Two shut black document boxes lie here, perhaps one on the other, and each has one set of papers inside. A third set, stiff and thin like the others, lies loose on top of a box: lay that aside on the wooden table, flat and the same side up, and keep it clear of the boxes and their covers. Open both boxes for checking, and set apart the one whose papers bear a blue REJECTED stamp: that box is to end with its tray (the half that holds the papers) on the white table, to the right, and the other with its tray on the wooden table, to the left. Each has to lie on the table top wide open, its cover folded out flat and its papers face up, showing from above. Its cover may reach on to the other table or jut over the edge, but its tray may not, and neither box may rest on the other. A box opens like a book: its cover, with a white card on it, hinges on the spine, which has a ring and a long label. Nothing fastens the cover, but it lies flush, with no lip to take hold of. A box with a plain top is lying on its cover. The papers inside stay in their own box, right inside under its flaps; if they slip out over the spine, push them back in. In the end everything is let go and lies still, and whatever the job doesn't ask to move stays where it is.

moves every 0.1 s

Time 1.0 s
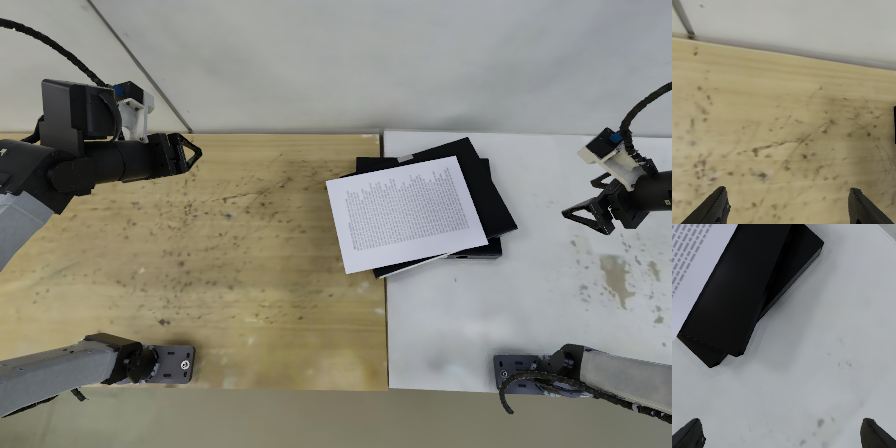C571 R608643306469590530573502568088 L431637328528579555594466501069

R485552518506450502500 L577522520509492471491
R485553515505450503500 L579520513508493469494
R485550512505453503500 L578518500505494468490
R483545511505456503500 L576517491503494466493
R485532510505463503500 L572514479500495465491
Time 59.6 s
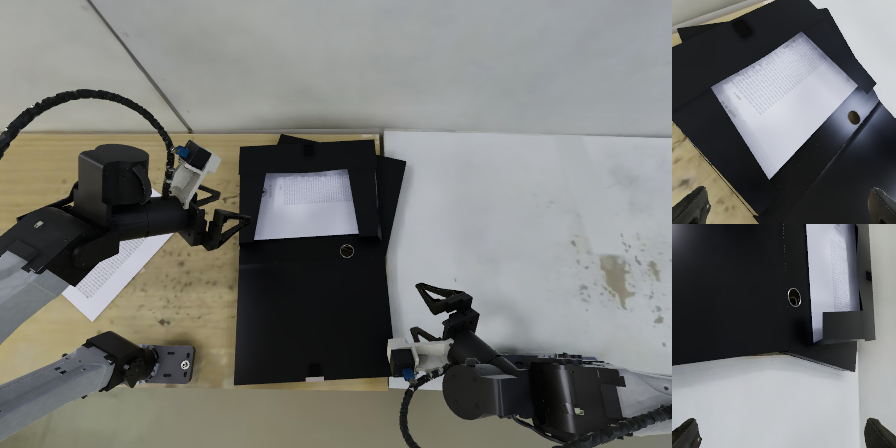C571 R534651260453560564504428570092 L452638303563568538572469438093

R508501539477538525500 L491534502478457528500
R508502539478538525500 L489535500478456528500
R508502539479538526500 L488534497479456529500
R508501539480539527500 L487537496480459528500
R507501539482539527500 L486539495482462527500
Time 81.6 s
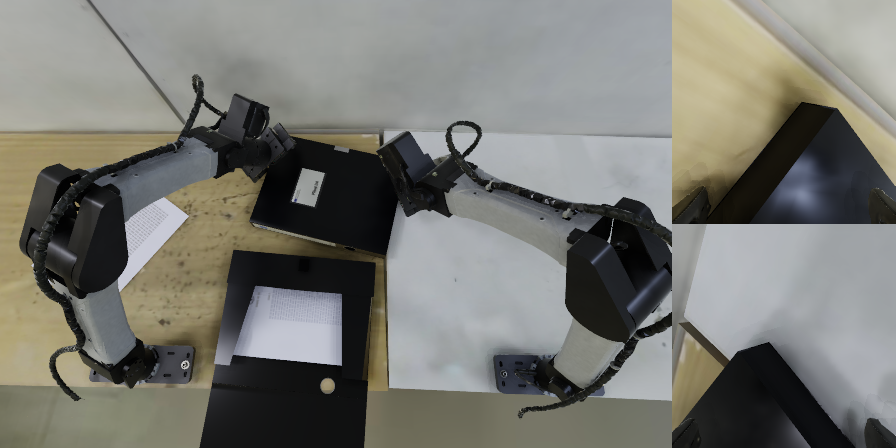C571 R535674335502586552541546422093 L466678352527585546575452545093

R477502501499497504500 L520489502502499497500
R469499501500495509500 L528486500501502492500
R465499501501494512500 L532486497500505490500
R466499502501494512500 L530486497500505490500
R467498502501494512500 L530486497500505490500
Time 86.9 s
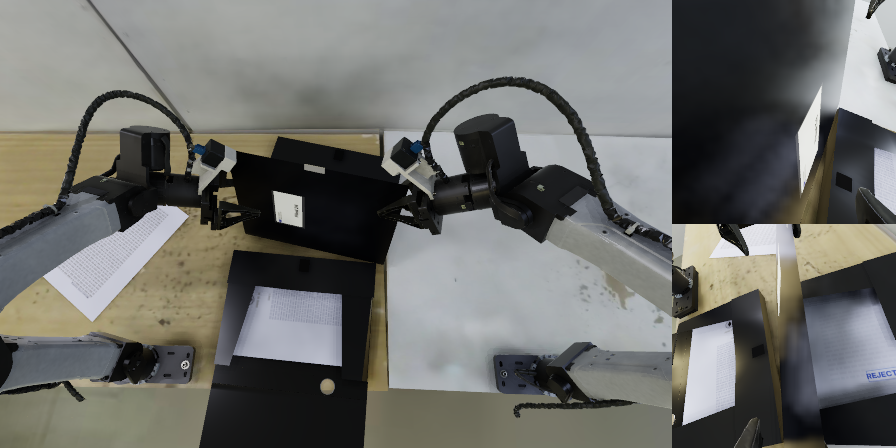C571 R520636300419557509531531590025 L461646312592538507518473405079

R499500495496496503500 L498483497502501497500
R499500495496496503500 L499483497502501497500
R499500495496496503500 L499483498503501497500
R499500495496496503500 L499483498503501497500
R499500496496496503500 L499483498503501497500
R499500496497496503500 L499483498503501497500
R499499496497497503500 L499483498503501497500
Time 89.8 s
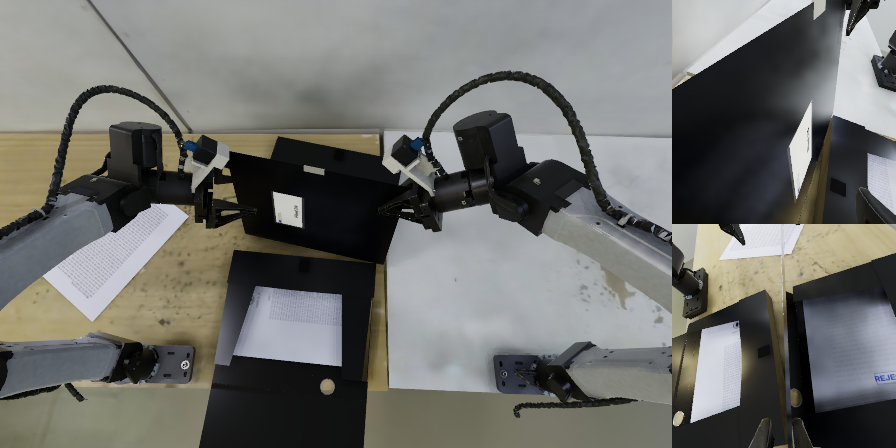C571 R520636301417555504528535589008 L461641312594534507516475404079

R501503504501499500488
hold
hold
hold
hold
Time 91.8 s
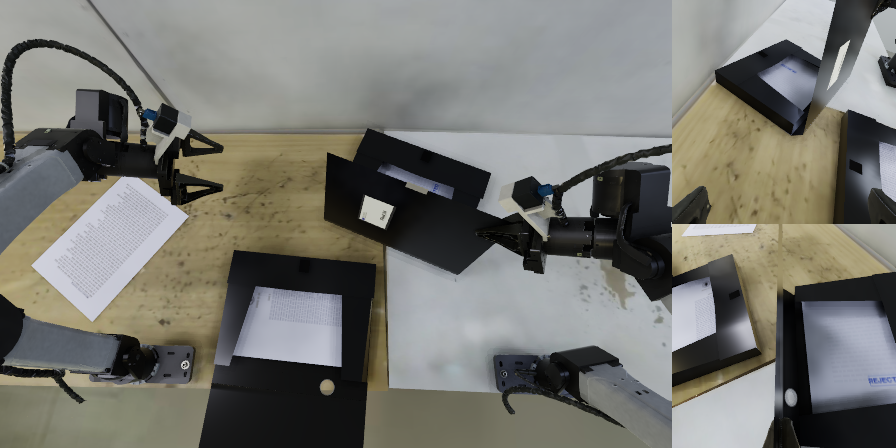C571 R559635288423557528543516589002 L447636323593535508517476404093

R508498465508524497500 L501505497
R508499473507528497500 L500505497
R510501479505532497500 L500506497
R510502487505535496500 L500506498
R513503493505537496500 L500506498
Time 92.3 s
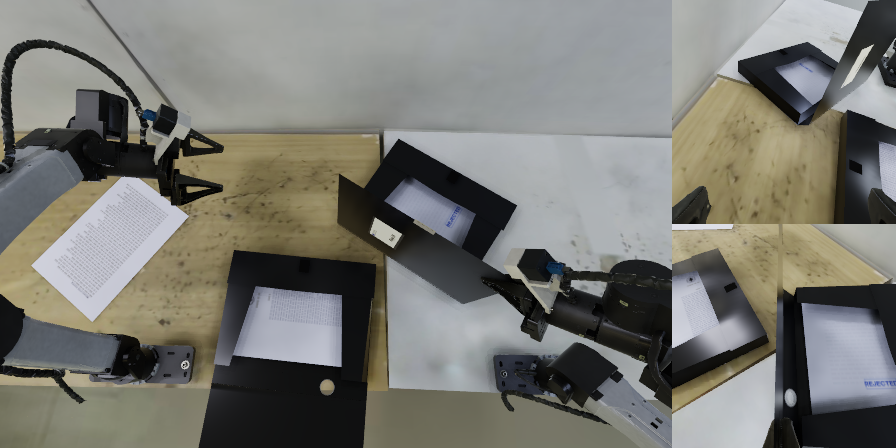C571 R557635267434557549561501579002 L447636323594534508516477404093

R509500506507540494500 L500506498
R506497517509543493500 L500506498
R505497525511545491500 L500506498
R508499529513546489500 L500506498
R512501531515544488499 L500506498
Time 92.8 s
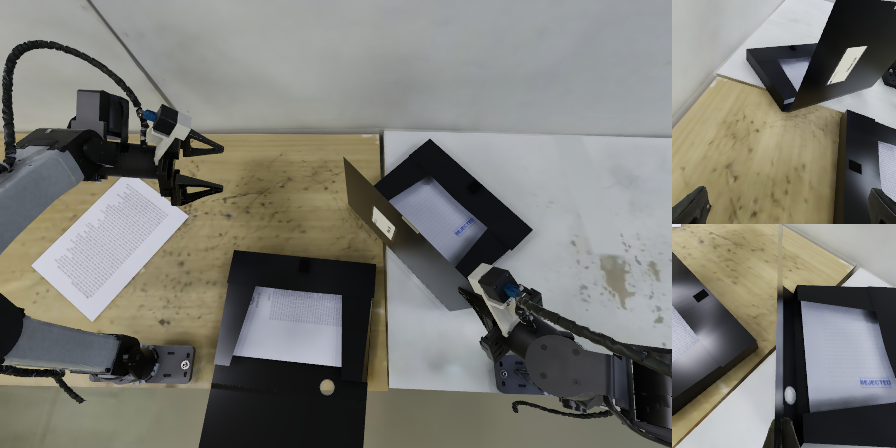C571 R548635265458560568581490558002 L447636322594534507516476404093

R513501528515540487499 L500505498
R513500529515537486499 L500503499
R512500530513534486499
R512503531512531484499
R512504531511529484499
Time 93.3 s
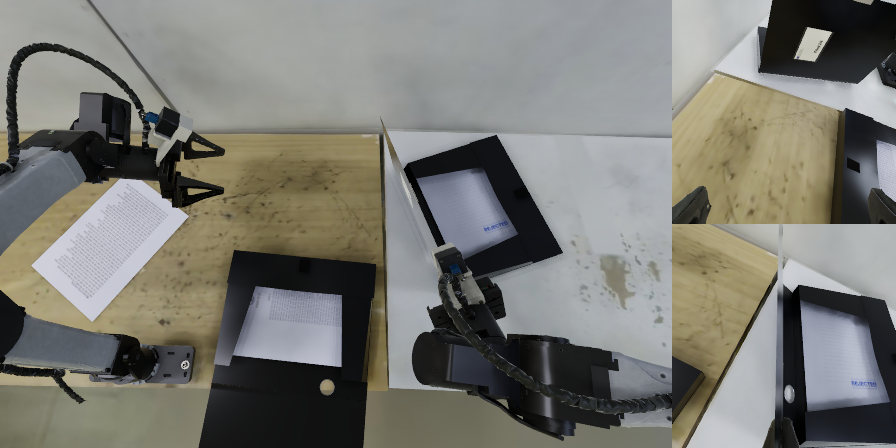C571 R543638275498557582593471523002 L447637322594534507516475405093

R525510523510522479499
R538516513510515475499
R549522506508509470499
R553527504506508466499
R553531504505507465499
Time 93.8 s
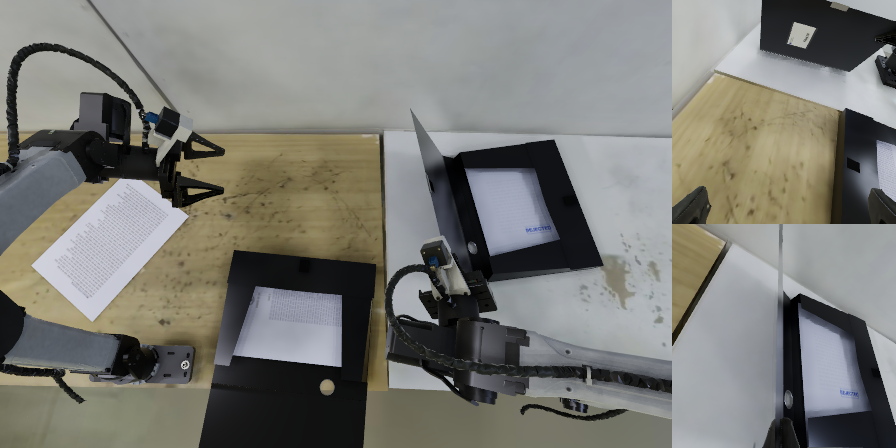C571 R551645280525545586582444506002 L447637322594534507516475405093

R550531504504506467499
R547531505504506472499
R543531506504506477500
R531520504504504485500
R528521503503503485514
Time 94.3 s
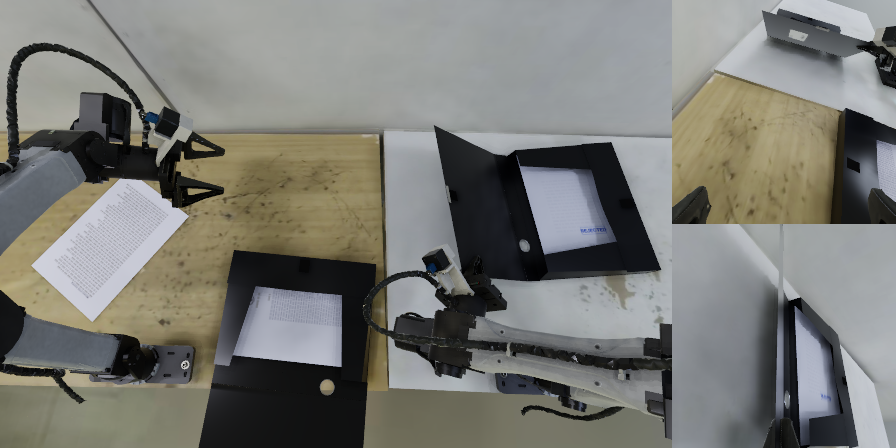C571 R565657282543531585559419500003 L447637322594534507516475405093

R526523503503503484507
R515531499498500481520
R500531495494497481514
R497525495488493489523
R502521495483492494513
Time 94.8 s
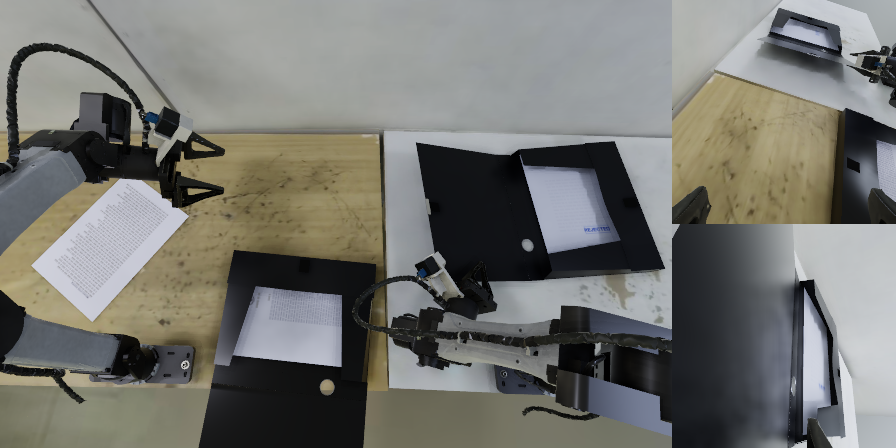C571 R569670281549531581543410509032 L447637322594534507516475405093

R504521496479491497514
R501522497477491499507
R488521497477491500505
R480520495476491501500
R480514483483493497500
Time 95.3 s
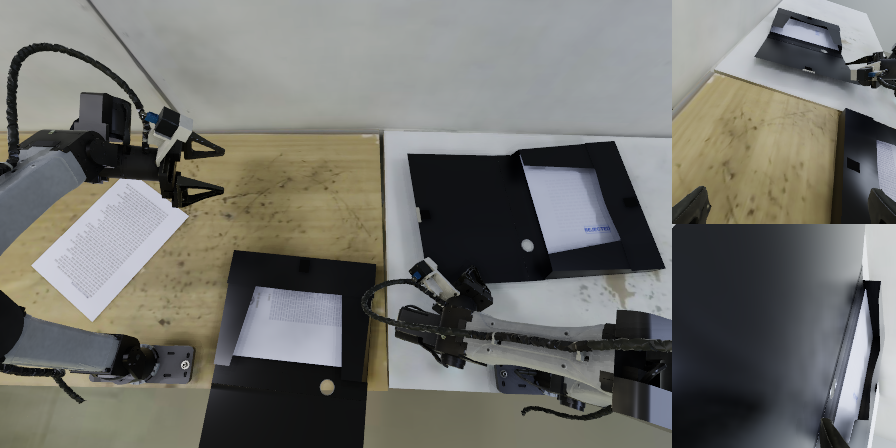C571 R567678279541554574544418536043 L447637322594534507516475405093

R483508472489495494500
R487490470496497495509
R495476471499499496509
R504474483501503498505
R510464491502503496519
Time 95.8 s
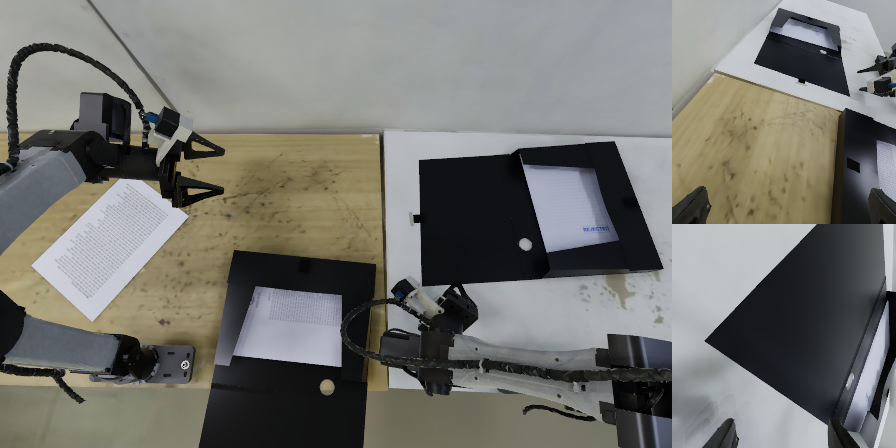C571 R558677269536562569543423547056 L447637322594534507516475405093

R514456496503503494519
R513451497503501493510
R513452499503500493523
R515459501502500492523
R516465502502500492513
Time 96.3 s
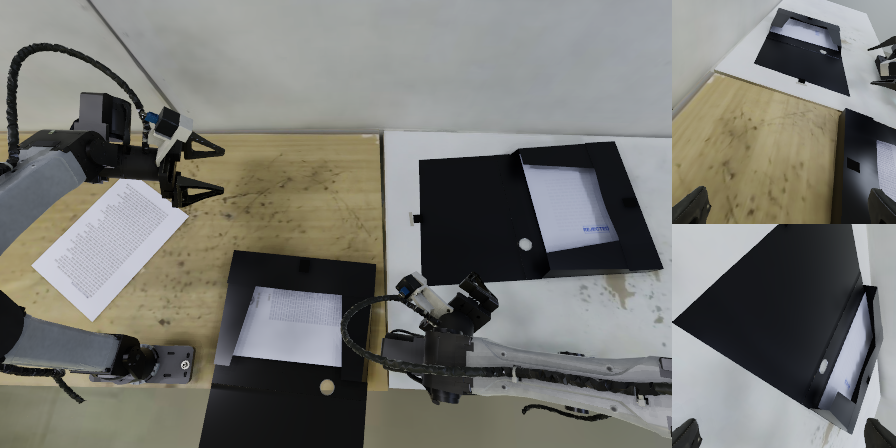C571 R558663268538562568543423546092 L447637322594534507516475405093

R515470502502500492500
R513473502503499493500
R512476502503499494500
R511478503503499494500
R510478503503499495500
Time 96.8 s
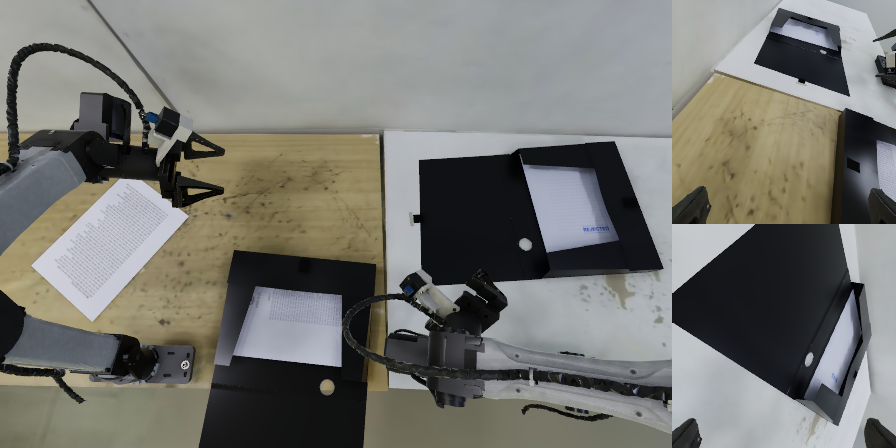C571 R559658268540561568541422547092 L447637322594534507516475405093

R509479503503499495500
R509478504503499495500
R509481504503499495500
R510484504503499495500
R510487504503499496500
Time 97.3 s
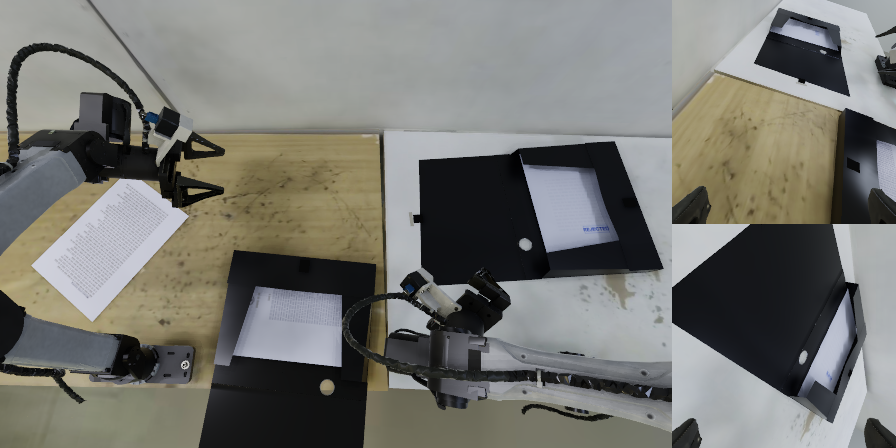C571 R559655268540561568541422547092 L447637322594534507516475405093

R509488504503499496500
R509488504503499496500
R509488503503499496500
R509488503503499496500
R509488503503499496500
R509489503503499496500
R509489503503499496500
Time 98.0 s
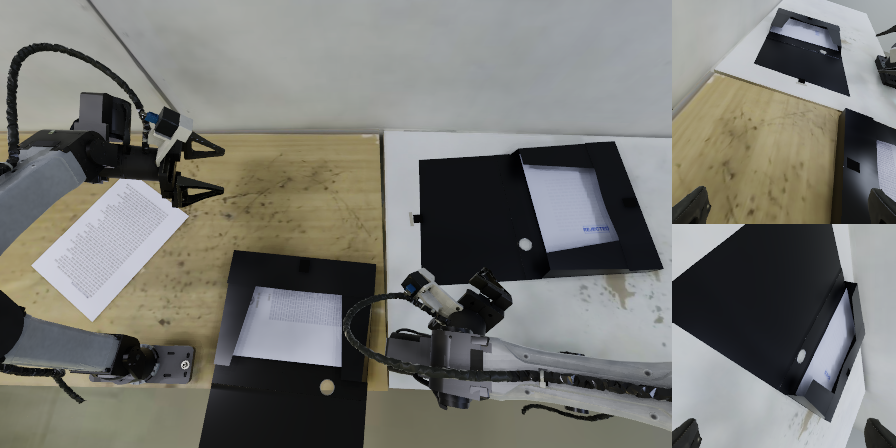C571 R560655268540561568540421547092 L447637322594534507516475405093

R507490504503499497500
R506491504503499497500
R506492504504500497500
R506492504504500497500
R505492504504499497500
R505492504504499498500
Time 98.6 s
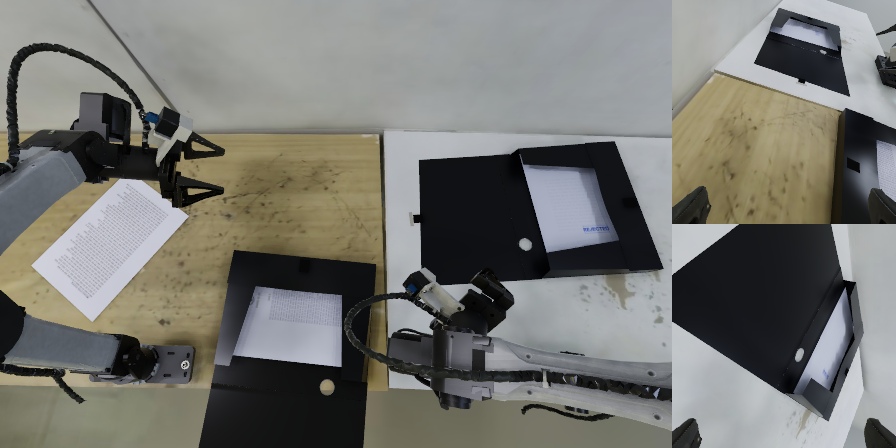C571 R560654268541561568539421547092 L447637322594534507516475405093

R505492504504499498500
R505492504504500498500
R505492504504500498500
R505492504504499498500
R505492504504499498500
R505492504504500498500
R505492504504500498500
R505492504504499498500
R505492504504499498500
R505492504504499498500
R505492504504500498500
R505492504504499498500
R505493503503500498500
R504494503503500498500
R504494503503500498500
R503494503503500498500
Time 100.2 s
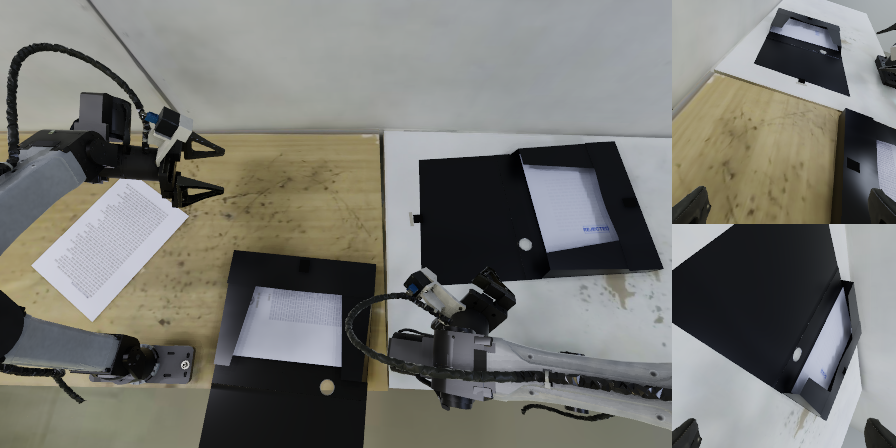C571 R561654268541561568539421547092 L447637322594534507516475405093

R503494503503500498500
R503494503503500499500
R503495503503500499500
R502495503503500499500
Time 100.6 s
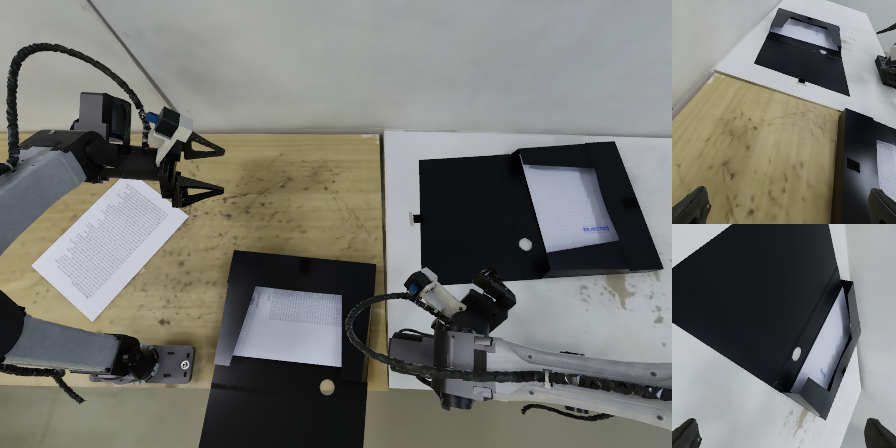C571 R561654268541560568538421547092 L447637322594534507516475405093

done
